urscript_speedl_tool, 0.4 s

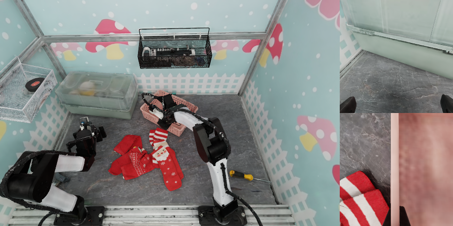R -41 812 575, -34 87 35, 55 -11 83, 5. L -413 763 505, -32 29 90, 95 2 33, 94. Camera 881, 0 78 62, 100 0 0

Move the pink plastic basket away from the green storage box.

speedl(in_tool([0.000, 0.000, -0.002, 0.00, 0.00, 0.00]), a=5) # right
rq_move(255) # right
speedl(in_tool([0.000, 0.000, 0.000, 0.00, 0.00, 0.00]), a=5) # left
rq_move(0) # left
